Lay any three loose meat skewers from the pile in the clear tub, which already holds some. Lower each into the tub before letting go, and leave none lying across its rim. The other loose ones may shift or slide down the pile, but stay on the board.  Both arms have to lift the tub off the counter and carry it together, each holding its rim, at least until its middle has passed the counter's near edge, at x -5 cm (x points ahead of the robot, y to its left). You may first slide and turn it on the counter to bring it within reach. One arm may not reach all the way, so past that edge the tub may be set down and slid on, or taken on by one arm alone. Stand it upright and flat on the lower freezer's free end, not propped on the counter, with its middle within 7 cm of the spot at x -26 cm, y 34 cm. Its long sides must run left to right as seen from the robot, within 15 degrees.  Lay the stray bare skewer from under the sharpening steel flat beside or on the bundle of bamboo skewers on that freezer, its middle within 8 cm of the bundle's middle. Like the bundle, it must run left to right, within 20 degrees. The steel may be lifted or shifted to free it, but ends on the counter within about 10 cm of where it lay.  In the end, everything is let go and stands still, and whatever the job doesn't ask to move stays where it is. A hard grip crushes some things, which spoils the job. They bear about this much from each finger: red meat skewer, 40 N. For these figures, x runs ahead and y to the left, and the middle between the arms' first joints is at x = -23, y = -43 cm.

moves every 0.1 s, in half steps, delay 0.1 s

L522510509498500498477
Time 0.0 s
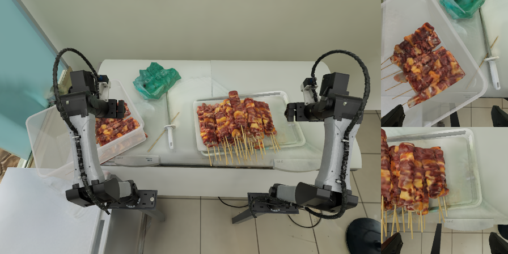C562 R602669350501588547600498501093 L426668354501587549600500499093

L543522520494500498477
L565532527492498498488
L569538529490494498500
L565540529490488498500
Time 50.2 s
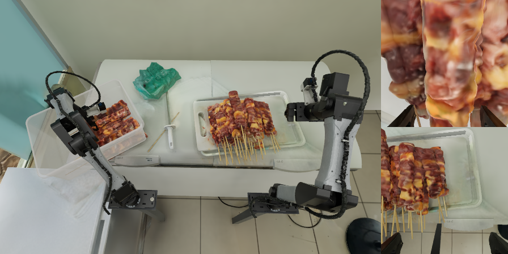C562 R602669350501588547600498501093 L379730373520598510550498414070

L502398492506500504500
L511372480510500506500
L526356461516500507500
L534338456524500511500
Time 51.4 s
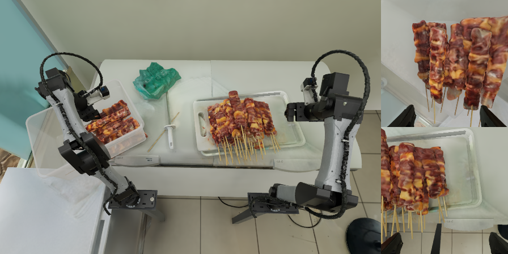C562 R602669350501588547600498501093 L401687366512595529557517420070

L556488509504460494500
L572492507502458494500
L552492508504468496500
L548490504504464496500
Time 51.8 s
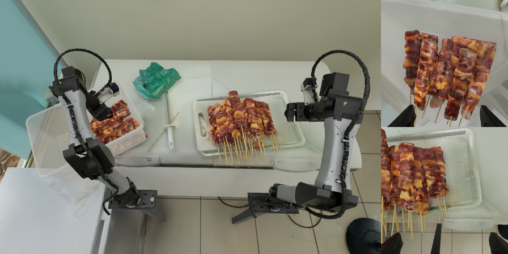C562 R602669350501588547600498501093 L413687366513595528569512428070

L548492502504460496500
L564494499502458496500
L578492498502458494500
L574490497502454494500
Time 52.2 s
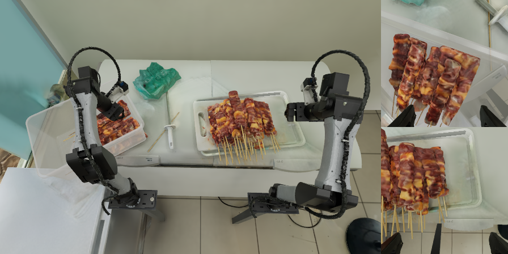C562 R602669350501588547600498501093 L425687364513595528579507439070

L570494499502452494500
L570496501502452494500
L570498503502452494500
L572496505500450494500
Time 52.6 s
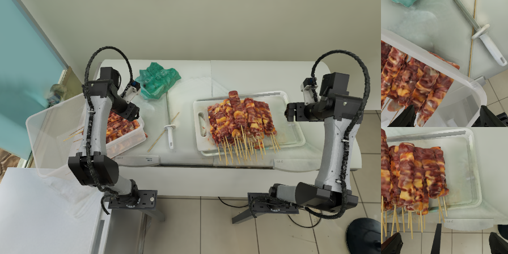C562 R602669350501588547600498501093 L439687362512596526588502452070

L546494508504460496500
L545496512508464496500
L553496517514468497500
L569498517518468495500
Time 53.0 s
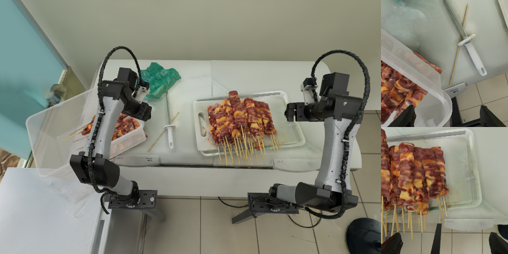C562 R602669350501588547600498501093 L451687360511596525594498465070

L557494517518474495500
L553492522522474493500
L557490529524474493500
L573494529524476493500
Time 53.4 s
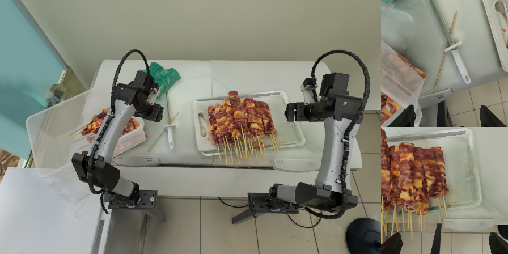C562 R602669350501588547600498501093 L462689360512595528596496473070

L561490529522480493500
L559494531520480493500
L563500531518480493500
L577504532518480493500
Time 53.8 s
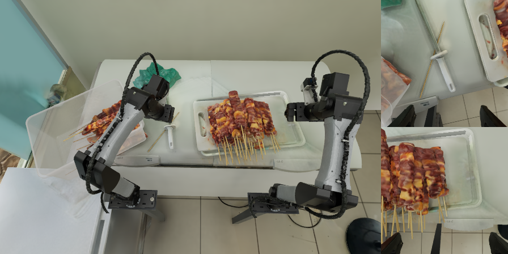C562 R602669350501588547600498501093 L474688360514593534597494477070

L565506529516484495500
L563502529518482493500
L569498527520480491500
L581498524520480491500
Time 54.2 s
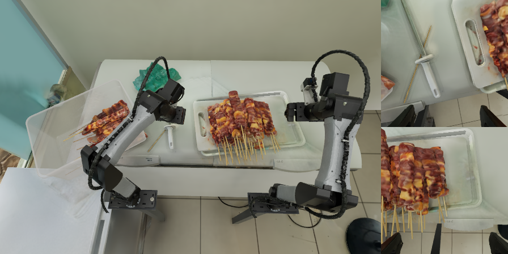C562 R602669350501588547600498501093 L485690359515592537598492480070

L569498523518484491500
L567494523518482491500
L573486519521480487500
L585484516521480487500
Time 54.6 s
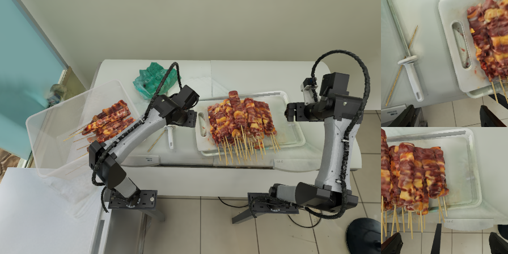C562 R602669350501588547600498501093 L496692357516591539598490483070

L571486515519484489500
L569488513519482487500
L570488507519482487500
L584488502519482485500
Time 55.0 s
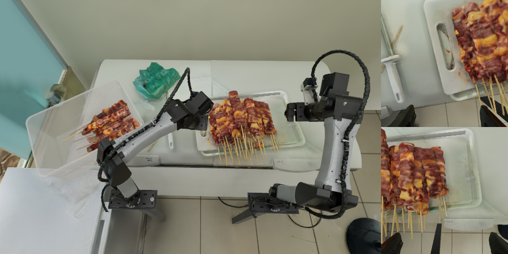C562 R602669350501588547600498501093 L507693354517589542598487486070

L572488505517484487500
L570488503517482487500
L570488499517480487500
L580488494517480485500
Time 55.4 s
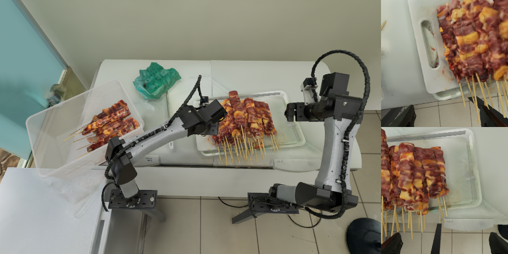C562 R602669350501588547600498501093 L518694350519587544598484489070

L566490495517484487500
L564494495515478485500
L568494495517472483500
L572492497517470483500
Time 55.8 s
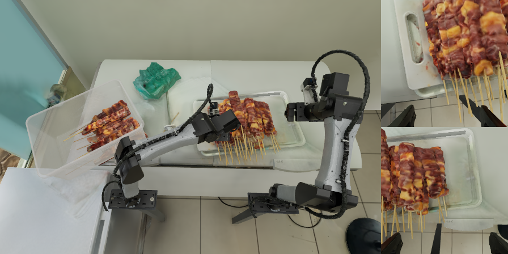C562 R602669350501588547600498501093 L529695344521586547598480493070

L580502492515480487500
L580508494512488491500
L580512496512494495500
L560508501510496496500
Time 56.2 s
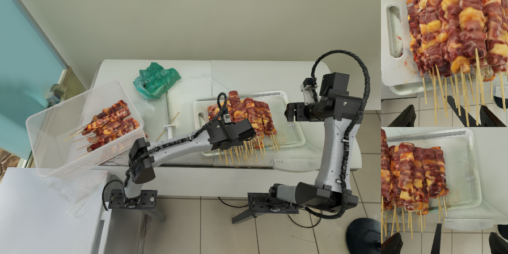C562 R602669350501588547600498501093 L542696340523583550597475498070

L560514505510496498500
L566516509510494498500
L559514513510494498500
L533542514510494500500
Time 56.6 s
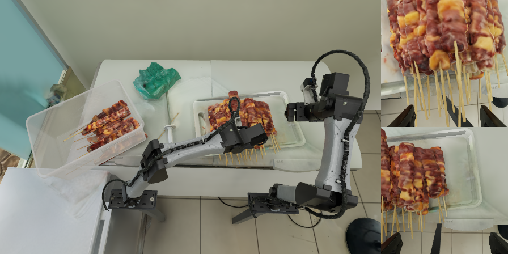C562 R602669350501588547600498501093 L552699338525583550596473497070

L505564512510494502500
L493568516510494500500
L495552518512494493500
L485506519515494485500
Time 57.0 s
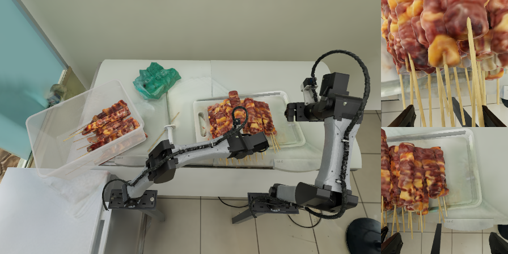C562 R602669350501588547600498501093 L552714337518586548598481497070

L471472519517494481500
L459450518517494479500
L451448520515496481500
L447456524515494485500
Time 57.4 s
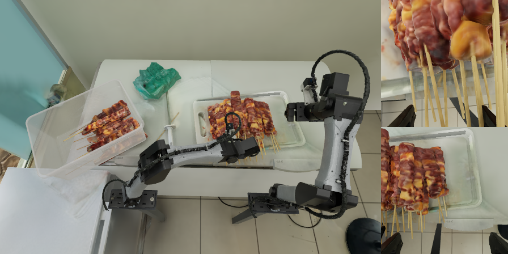C562 R602669350501588547600498501093 L545717335519585549598479497070

L443466525513496489500
L467452528512496491500
L486434533512498493500
L512424539512500497500
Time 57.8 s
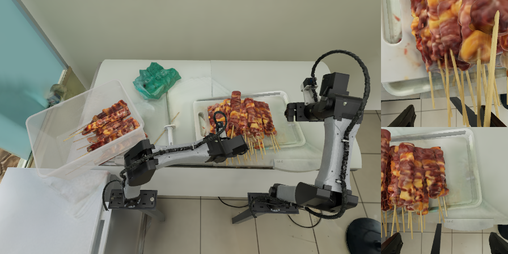C562 R602669350501588547600498501093 L537714336521584550597476498070

L524418541514502501500
L534434544514506509500
L530470541513508519500
L520498537511508527500
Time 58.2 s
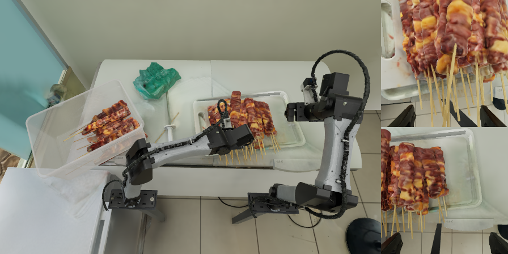C562 R602669350501588547600498501093 L543700340526581552596472495070

L510504535513506527500
L508496534513504521500
L506488534515502517500
L506488534513502515500
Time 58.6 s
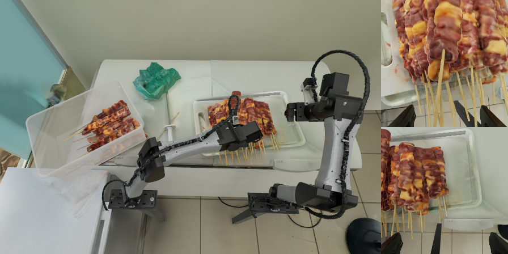C562 R602669350501588547600498501093 L547700342521583552598481490070

L506492534513502513500
L507496532513500513500
L505496532513500513500
L507496532514500511500
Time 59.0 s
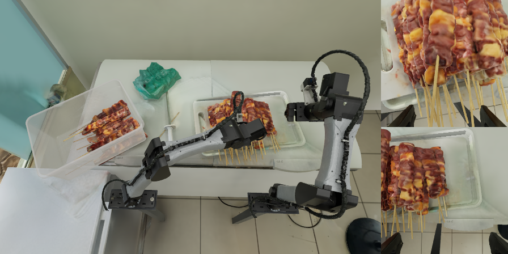C562 R602669350501588547600498501093 L549698344520583553598485486070

L501498528512498509500
L497500526512498507500
L497500526512496505500
L499500526512496505500
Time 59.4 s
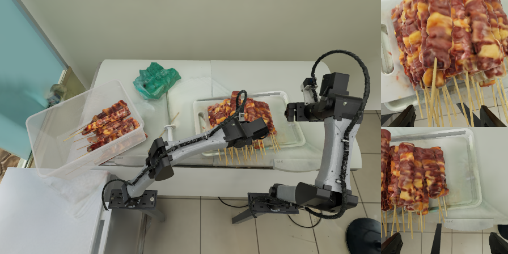C562 R602669350501588547600498501093 L550698344518583553598488485070

L499500526512496505500
L499500522510496502500
L499498516506498500500
L502496510
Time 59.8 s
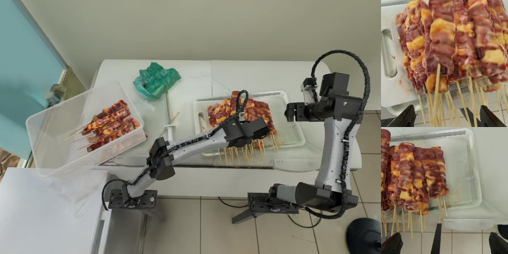C562 R602669350501588547600498501093 L549698347516581556599491486070

L504498504
L504498500
hold
hold
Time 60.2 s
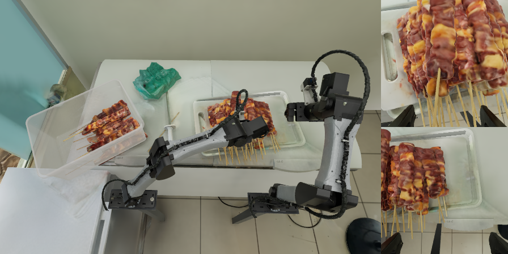C562 R602669350501588547600498501093 L549698348516580557599490486070

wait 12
L501504512504500502500
L503506528506500504500
L504512552512500509500
L504518576518500511500
L506520590521500513500
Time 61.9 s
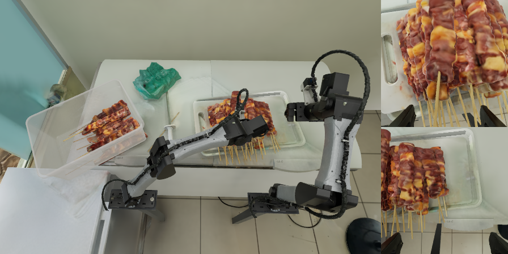C562 R602669350501588547600498501093 L550699350515580558599492485070

L506516590523500513500
L509504568520500507500
L510508549518500505500
L508514534514500503500
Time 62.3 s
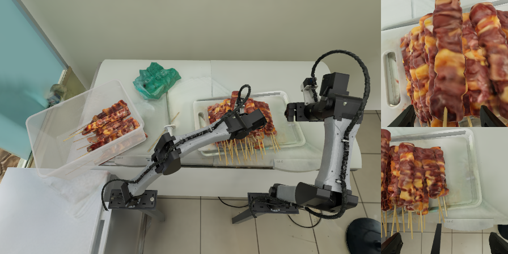C562 R602669350501588547600498501093 L550704361511577563599499484070

L507524528512500503500
L503534524508498504500
L501522522508498502500
L501514522508498500500
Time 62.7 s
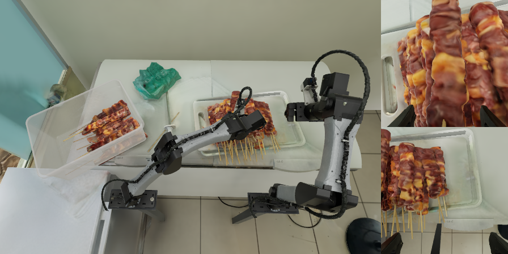C562 R602669350501588547600498501093 L551707363511575565599501483070

L499518518506498500500
L497516516506496500500
L499512516506496498500
L499508516506496498500
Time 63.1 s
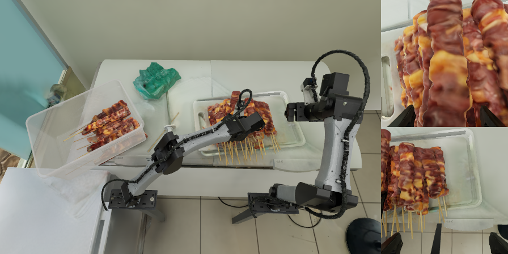C562 R602669350501588547600498501093 L551711364510575565598502483070

L497504514506496498500
L495502514506496500500
L493502512
L492502510
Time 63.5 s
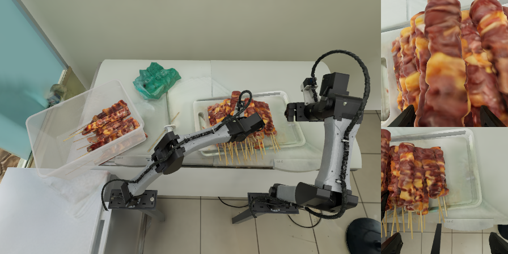C562 R602669350501588547600498501093 L552712365511574567599500483070

L492502508
L492500508
L492502508
L492502508
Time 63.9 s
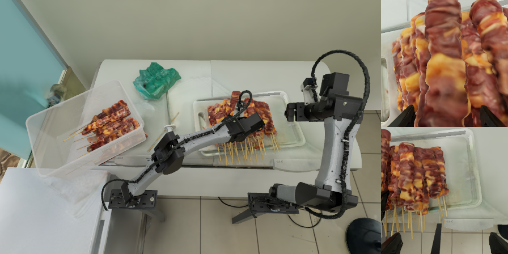C562 R602669350501588547600498501093 L551712365511573567599500483070

L494502506
L494502504
L496502502
hold
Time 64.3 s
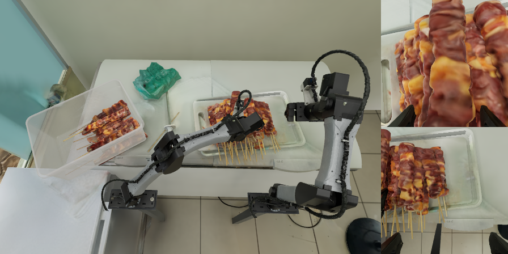C562 R602669350501588547600498501093 L551711366510572568599501485070

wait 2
L500502498498502500495
L500502498498502500495
L500502498498502500492
L500502496498502502492
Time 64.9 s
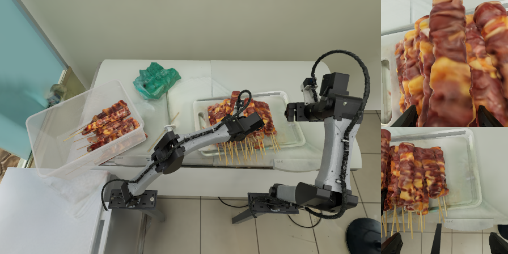C562 R602669350501588547600498501093 L551712366510572568599501485065

L498502496498502502492
L498502496498502502492
L504496500500500498492
L506492500500500496492
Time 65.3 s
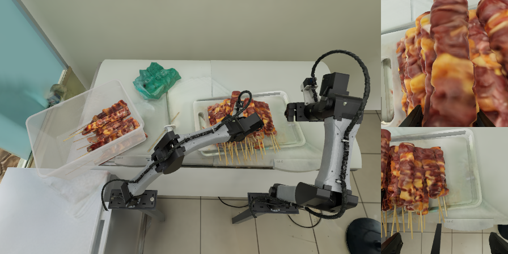C562 R602669350501588547600498501093 L550713366509573568599503484053

L506492500500500496492
L508492500500500496495
L508492500500500496495
L508492500500500496506
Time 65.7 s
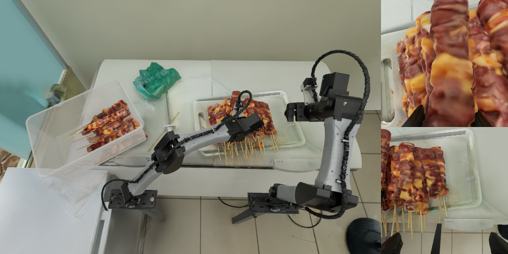C562 R602669350501588547600498501093 L550713366508573567599503484050

L508494500
L506494502
L506494502
L506480502
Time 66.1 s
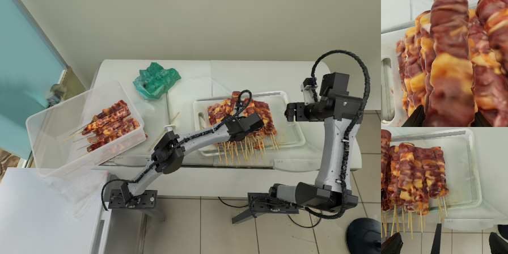C562 R602669350501588547600498501093 L550712365509574567599503484050

L506464504
L478434505
L448412504
L434424503
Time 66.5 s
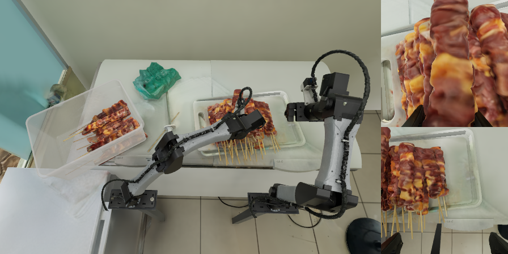C562 R602669350501588547600498501093 L550709365510574566599502483050

L438422503506498498500
L452430504508498494500
L466446500508500494500
L472458501506500496500
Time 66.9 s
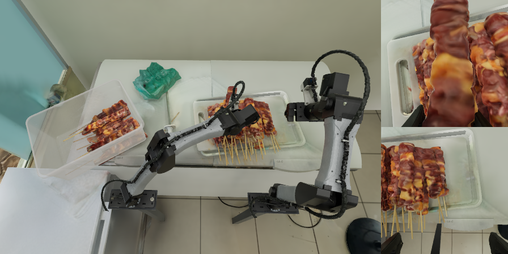C562 R602669350501588547600498501093 L543702366508575566599503484050

L476460503506500496500
L476454505508500494500
L474452505508500494500
L480452505508500492500
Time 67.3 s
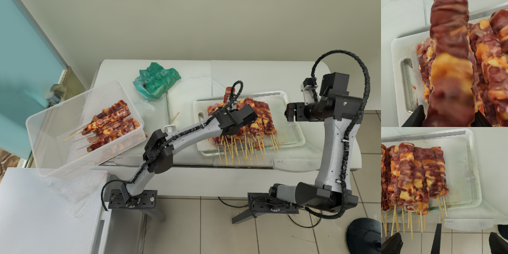C562 R602669350501588547600498501093 L540703365507576565599504484050

L488452505510500490500
L490458506508500492500
L492460504508500492500
L492458504508500492500
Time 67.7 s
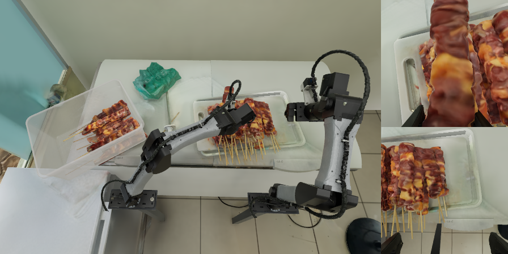C562 R602669350501588547600498501093 L539702365507576565599504484050

L492462504508498492500
L496470506508498494500
L498486506506498498500
L498502506
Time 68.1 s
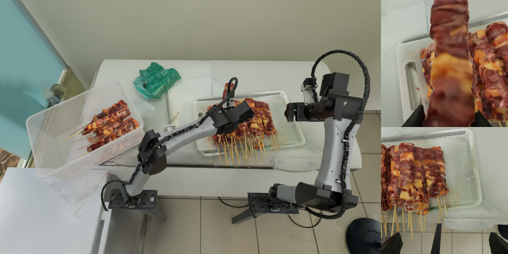C562 R602669350501588547600498501093 L539696365511573567599500483050

L498510504
L498510504
L498508502
L500508502
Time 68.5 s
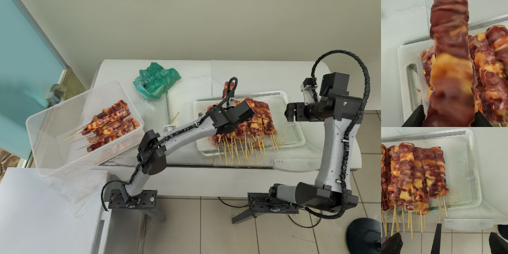C562 R602669350501588547600498501093 L538696366511573568599501484050

L500510500
L502508500
L502508500
L502508500
L502508500
L502508500
L502508500
L502508500
L502508500
L502506500
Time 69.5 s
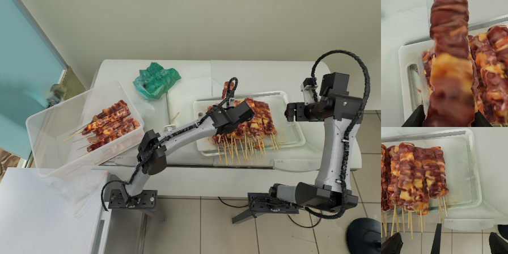C562 R602669350501588547600498501093 L538696366510572568599501484050

hold
hold
hold
hold
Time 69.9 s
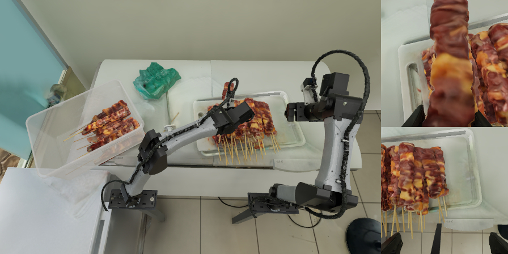C562 R602669350501588547600498501093 L538697366509573568599502484050

L472492505500502498500
L446488507500506498500
L418480508498508498500
L411450510502510490500
L422428508507512482500
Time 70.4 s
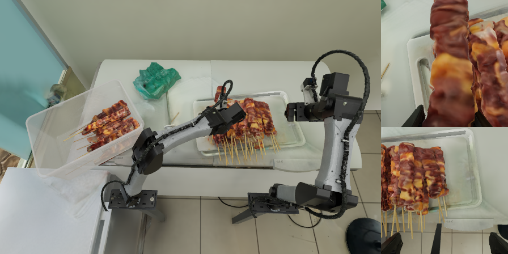C562 R602669350501588547600498501093 L528703368504576565598508484050

L452434502507514482500
L456446496505516486500
L450460492503516488500
L432468489500518490500
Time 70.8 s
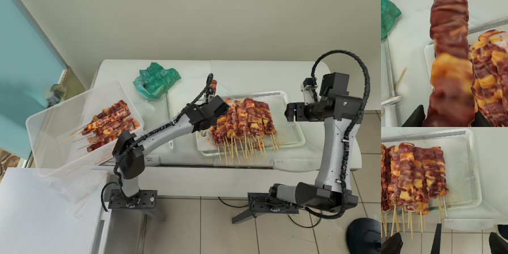C562 R602669350501588547600498501093 L516696369509574567598505481050

L446464491500514490500
L450456492503514486500
L451458488505516486500
L433466481503518488500
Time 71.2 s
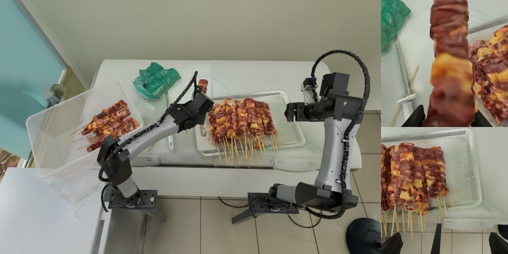C562 R602669350501588547600498501093 L504694369511574566597505478050

L449466486502514490500
L455462488505514488500
L453466486505514488500
L435474481500514490500
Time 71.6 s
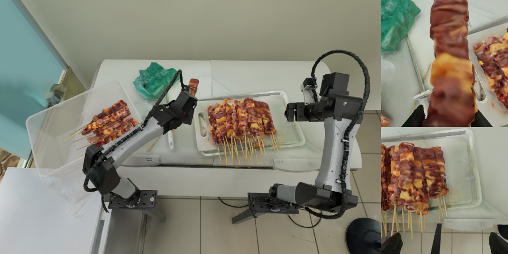C562 R602669350501588547600498501093 L493692368513574566597505476050

L451472484502512490500
L453470484504512490500
L451476480502514490500
L435482479500514492500
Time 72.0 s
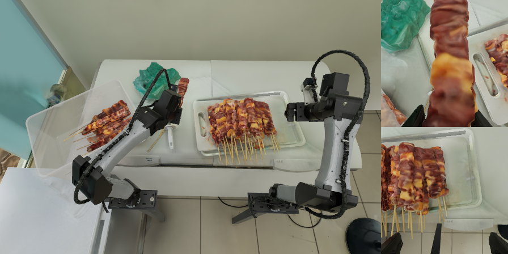C562 R602669350501588547600498501093 L481689368514574566597504475050

L451480482502512490500
L457478478506520492500
L455484476508526492500
L439484475510528492500
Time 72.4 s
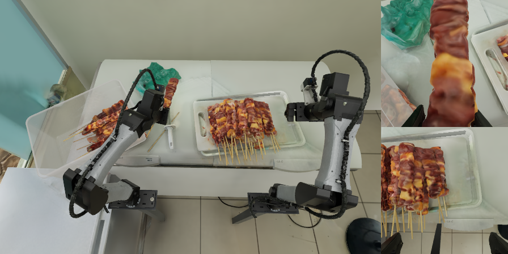C562 R602669350501588547600498501093 L468688366514574566597504475050

L461478480510524492500
L471474481512526493500
L469478481512528493500
L451484476512526493500
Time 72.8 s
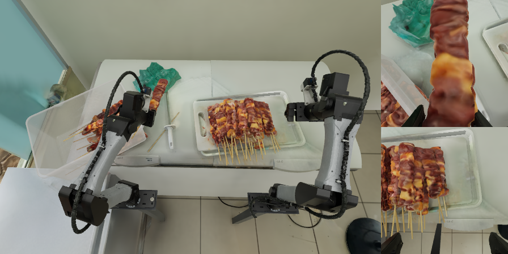C562 R602669350501588547600498501093 L456688365516573567596506472050

L465482480512522493500
L475480475512526493500
L473482473512528495500
L460484466512526495500
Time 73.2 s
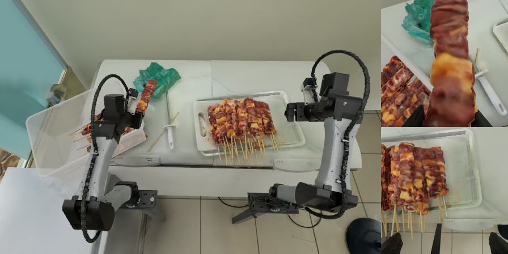C562 R602669350501588547600498501093 L443687363516571569595507471050

L475484473512524495500
L486484467512528495500
L484484463514530493500
L468484454514528493500
